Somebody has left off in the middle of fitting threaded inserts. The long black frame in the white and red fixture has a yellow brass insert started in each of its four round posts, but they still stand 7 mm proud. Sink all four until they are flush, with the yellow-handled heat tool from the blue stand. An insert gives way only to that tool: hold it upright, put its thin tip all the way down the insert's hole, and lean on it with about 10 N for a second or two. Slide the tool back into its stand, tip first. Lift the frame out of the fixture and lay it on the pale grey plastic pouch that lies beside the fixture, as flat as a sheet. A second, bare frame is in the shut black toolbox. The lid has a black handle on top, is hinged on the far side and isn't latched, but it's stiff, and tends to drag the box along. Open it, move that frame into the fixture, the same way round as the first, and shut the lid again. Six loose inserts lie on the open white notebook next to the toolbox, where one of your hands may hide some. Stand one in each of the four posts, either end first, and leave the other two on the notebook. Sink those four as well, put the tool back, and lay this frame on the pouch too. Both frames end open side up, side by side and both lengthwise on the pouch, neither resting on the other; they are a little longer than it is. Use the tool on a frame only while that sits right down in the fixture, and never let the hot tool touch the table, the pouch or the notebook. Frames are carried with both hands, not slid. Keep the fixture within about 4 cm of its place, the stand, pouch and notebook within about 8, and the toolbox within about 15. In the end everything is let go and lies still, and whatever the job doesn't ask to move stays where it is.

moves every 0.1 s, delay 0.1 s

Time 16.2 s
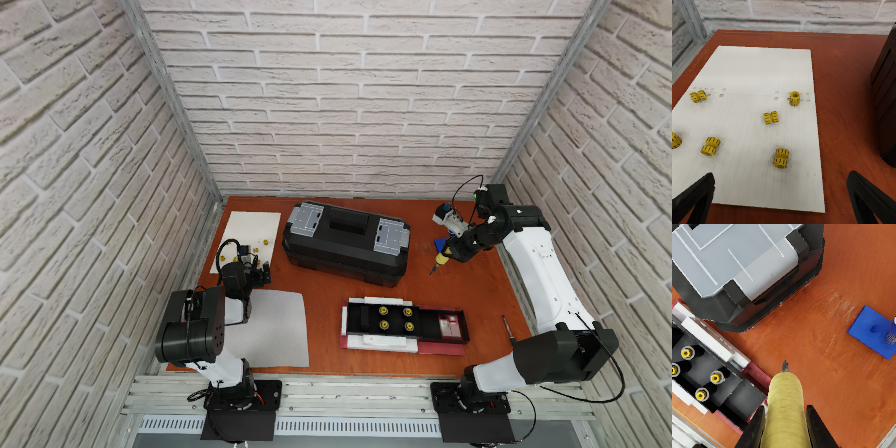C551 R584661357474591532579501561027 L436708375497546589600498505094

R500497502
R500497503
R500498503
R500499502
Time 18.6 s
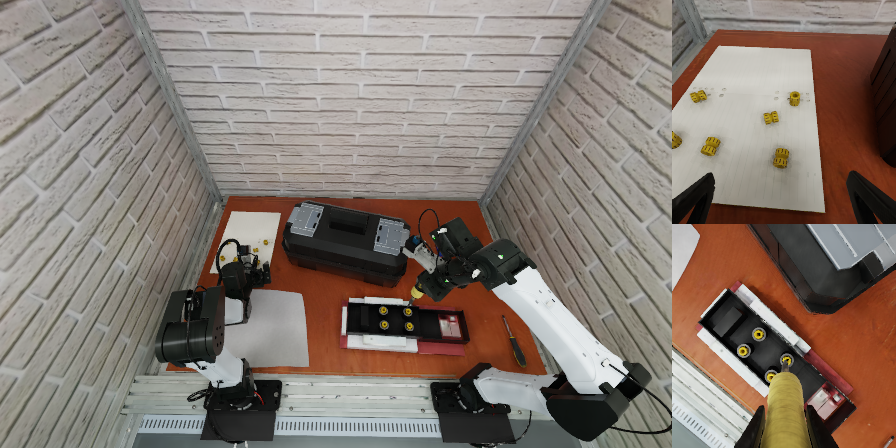C551 R561662331475593527577502564027 L436708375497546589600498505094

R503514501501503497490
R502514503501502498490
R501512503502502498490
R501509503502502498490
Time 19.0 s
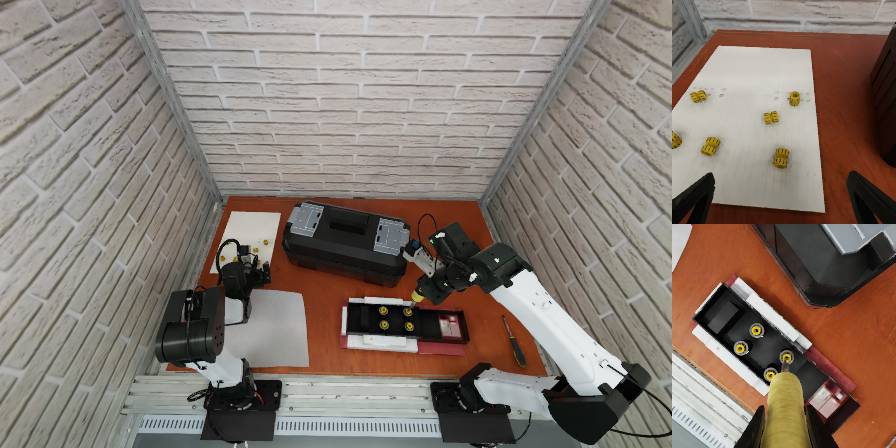C551 R562666330476593526577502563027 L436708375497546589600498505094

R502506502502502499490
R502504502502502499490
R502505501
R502505501
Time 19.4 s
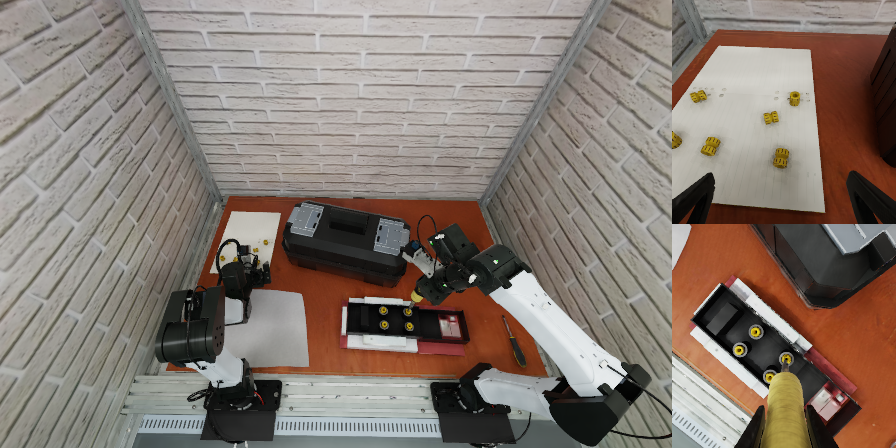C551 R561666330476593527577502563027 L436708375497546589600498505094

R502506502
R502504501
R501502501
hold
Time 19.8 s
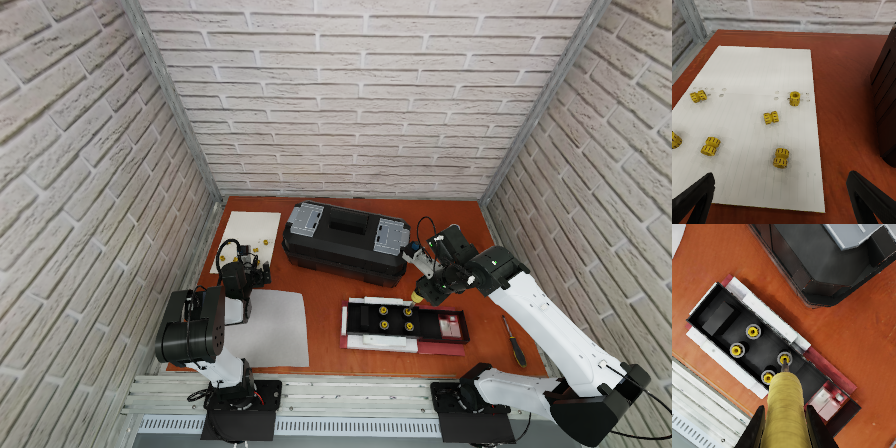C551 R562667331477593528578501562027 L436708375497546589600498505094

hold
hold
hold
hold
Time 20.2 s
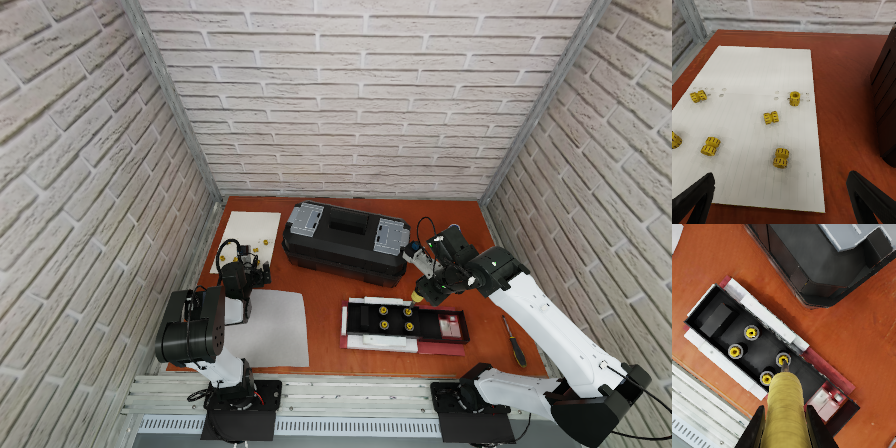C551 R562667331477593529579500562027 L436708375497546589600498505094

R499501498
R498502496499498499490
R498502497
R499502498
R500503500
R500504501498500499490
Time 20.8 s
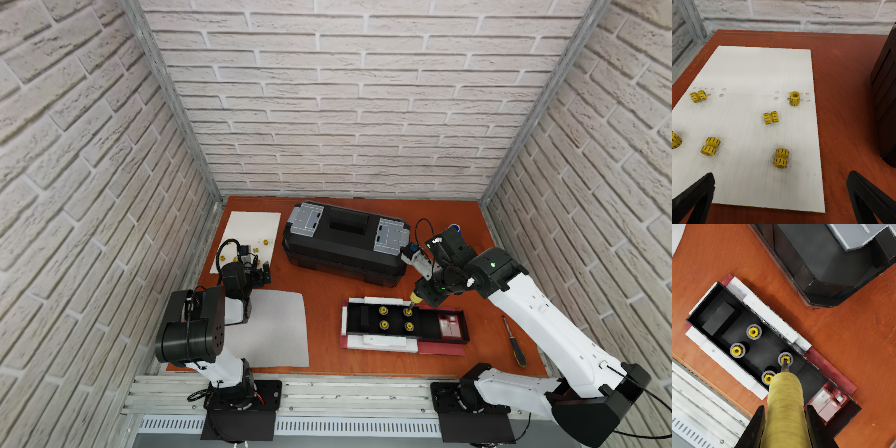C551 R561667330477593528578500563027 L436708375497546589600498505094

R499505502
R499506502497500498490
R498508503496500498490
R497510505495500497490
R497509504495500497490
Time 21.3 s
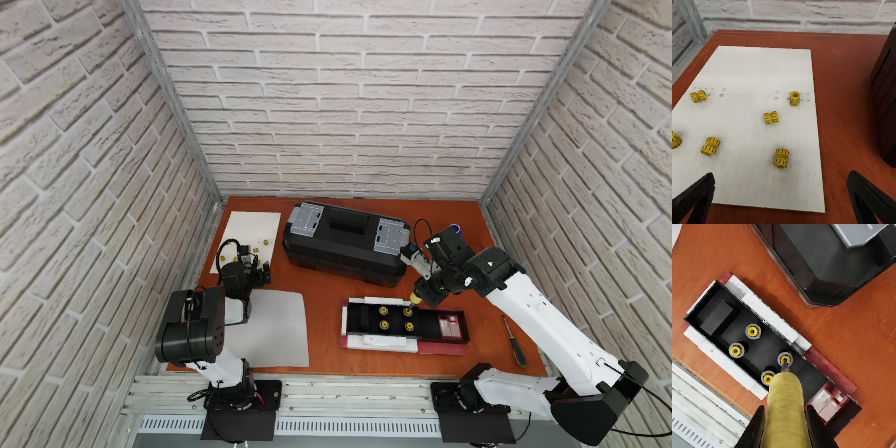C551 R561669331479594527578500563027 L436708375497546589600498505094

R498506503496500498490
R499502501
hold
hold
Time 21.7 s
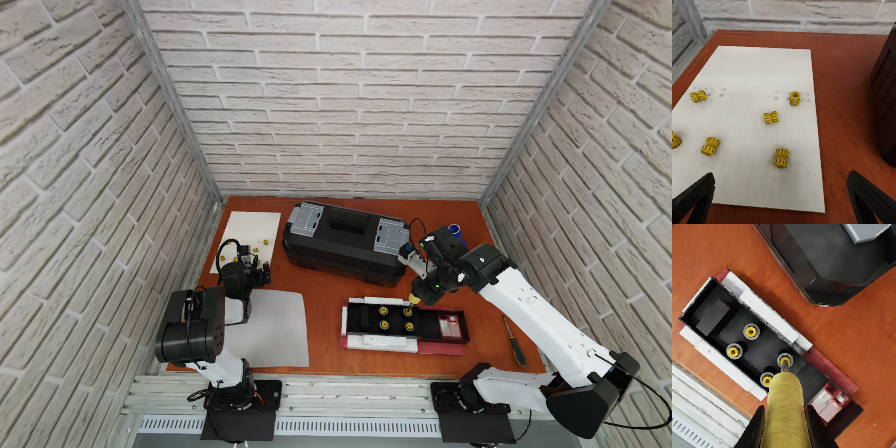C551 R561671332480595525578500563027 L436708375497546589600498505094

R500504500
R500509500
R500515499
R501520499
R501518499
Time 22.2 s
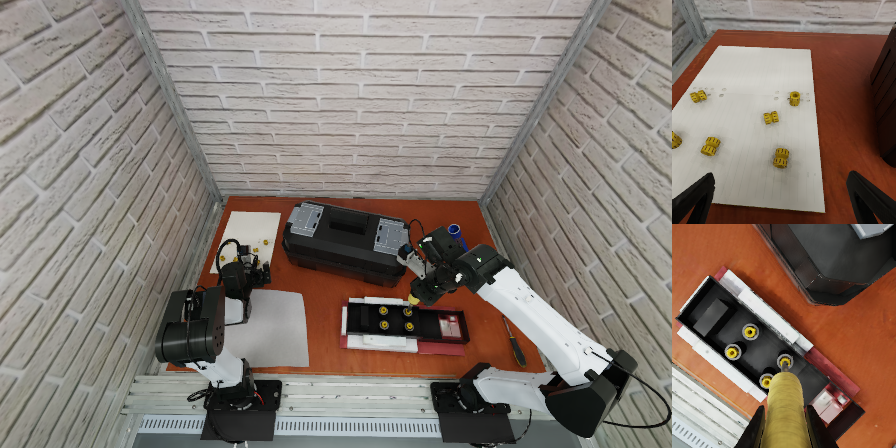C551 R560673332480595524578500563027 L436708375497546589600498505094

R501514499
R501517499
R500520499
R500523500
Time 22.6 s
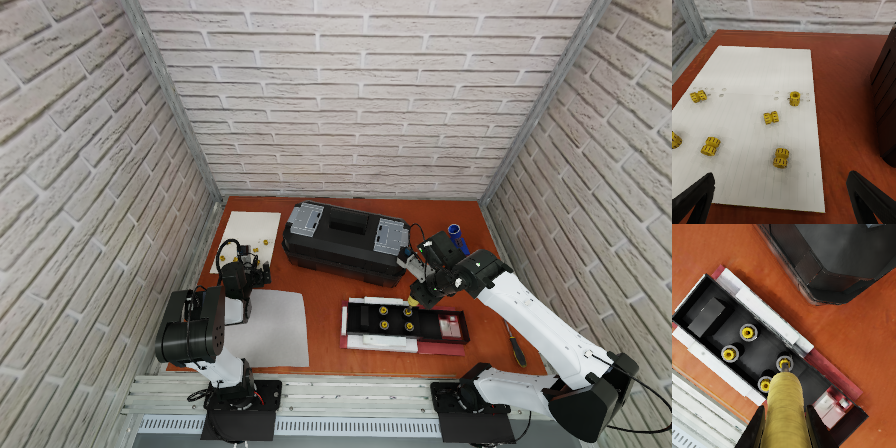C551 R561675331480594526578500563027 L436708375497546589600498505094

R500525500
R500523500497500499490
R500522500496500499490
R500520499495500498490
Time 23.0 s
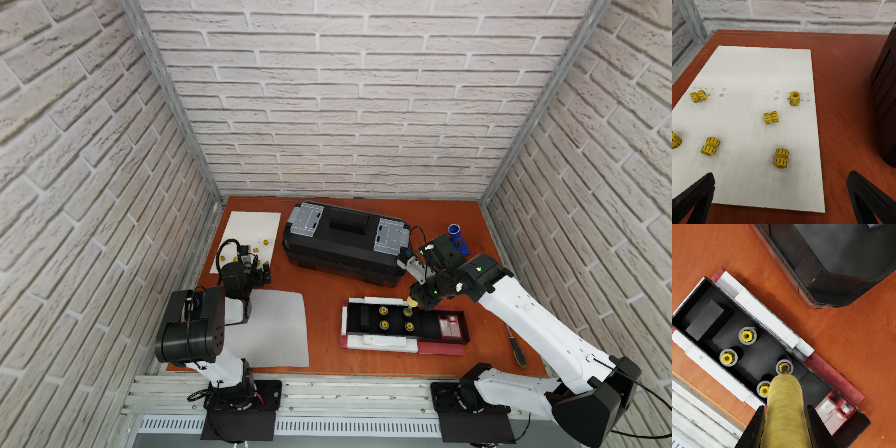C551 R560676332478593528578499563027 L436708375497546589600498505094

R501520498495500498490
R501520498494500498490
R501520498494500497490
R501520498494500497490
R501520498494500498490
R501521498494500498490
R501521498494500497490
R501521497494499497490
R501521498494500498490
R501521498494500497490
R501521498494500497490
R501521498494500497490
R501521498494500497490
R502521497494500497490
R502521497494500497490
R500500500500500500490
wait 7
R499503502499500499490
R499508503497500499490
R498512505496500498490
R498514505496500498490
R498514505496500498490
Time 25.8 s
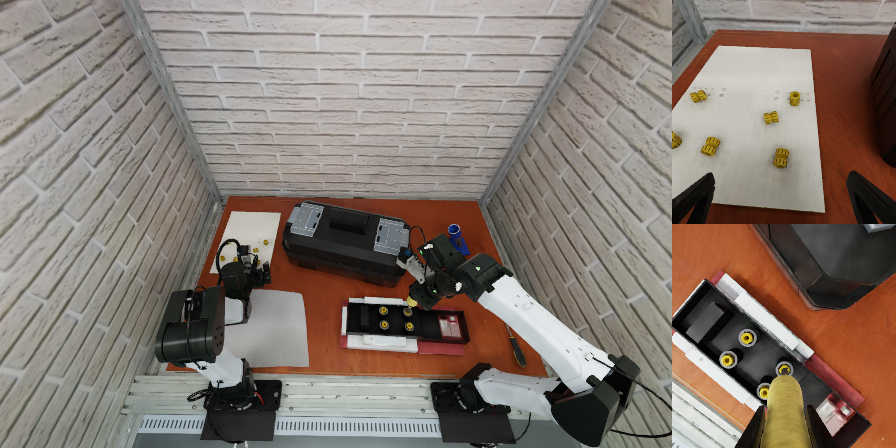C551 R560676332478594528578500563027 L436708375497546589600498505094

R498514504497500499490
R498514504497500499490
R498514503497500499490
R498514503497500499490
R498514503497500499490
R499514504497500499490
R499514504497500499490
R499514503497500499490
R498514503497500499490
R498514503497500499490
R498514503497500499490
R498514503497500499490
R498513503497500498490
R499513503497500499490
R499513503497500499490
R499514503497500499490
R498514503497500499490
R500500500500500500490
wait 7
R500503501499500499490
R499507503498500499490
R499511504497500499490
R498513504497500499490
R498513503497500499490
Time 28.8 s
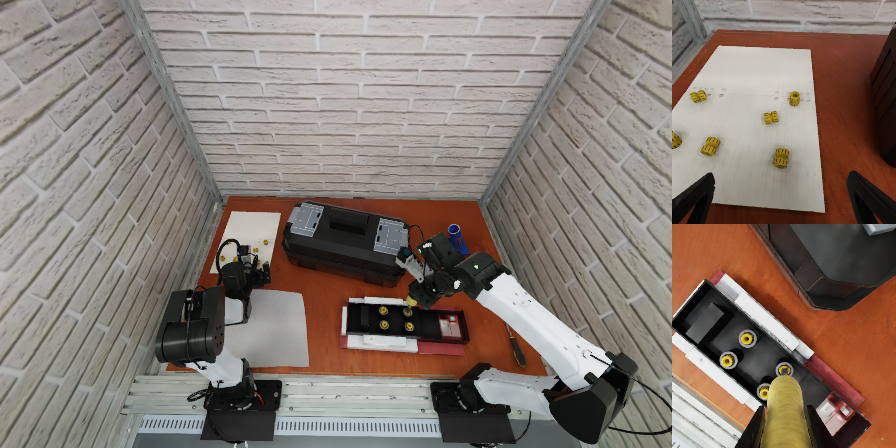C551 R560676333478594527578500563027 L436708375497546589600498505094

R497513503497499499490
R497513503497499499490
R497513503497499499490
R497513503497499499490
R498512502497499499490
R498512502497500499490
R498513502497500499490
R498512502497500499490
R498513502497499499490
R498513502497499499490
R498513502497499499490
R498513502497500499490
R498512502497500499490
R498512502497499499490
R498512502497499499490
R498513502497499499490
R498513502497500499490
R500500500500500500490
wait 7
R501491499501500501490
R502481497502500502490
R503472496504500503490
R503464495505500503490
R503466494504500503490
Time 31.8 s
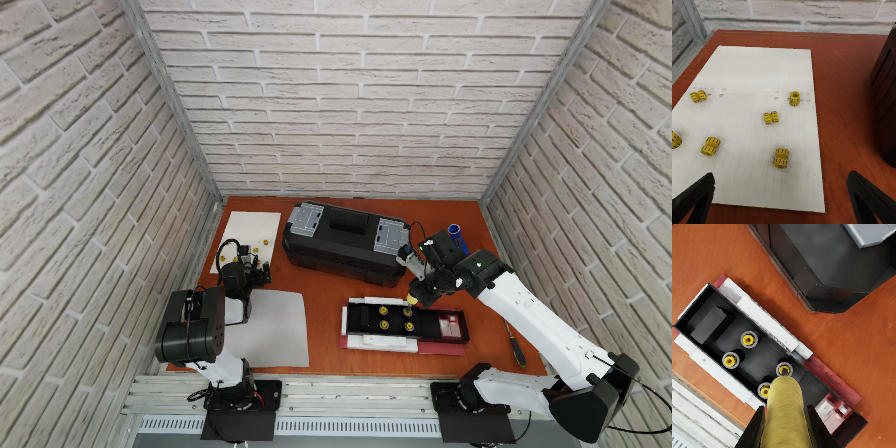C551 R560673333478593528578500563027 L436708375497546589600498505094

R503469495504500503490
R488478496503500503490
R477486496503500502490
R470490497503500502490
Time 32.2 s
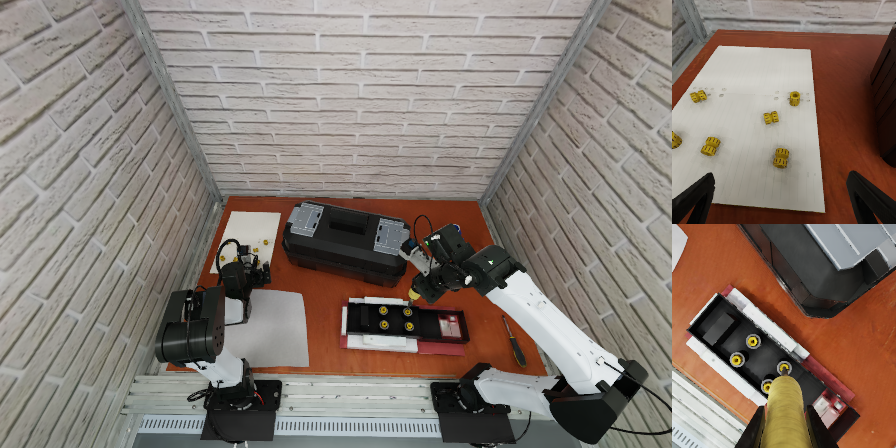C551 R558666333476592531578499563027 L436708375497546589600498505094

R473494500502501502490
R479493505503503503490
R482492507504504503490
R483491506505503503490
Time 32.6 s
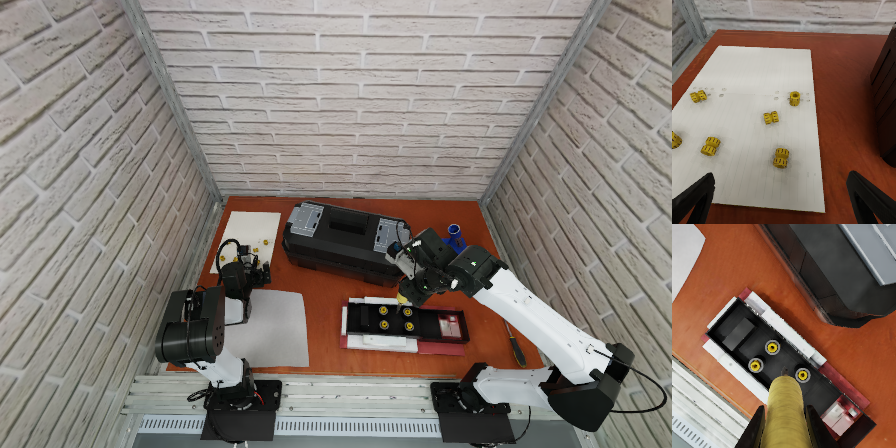C551 R550667331476593529577500564027 L436708375497546589600498505094

R484491505505502503490
R486491505505502503490
R487491506505502504490
R487491506505501504490
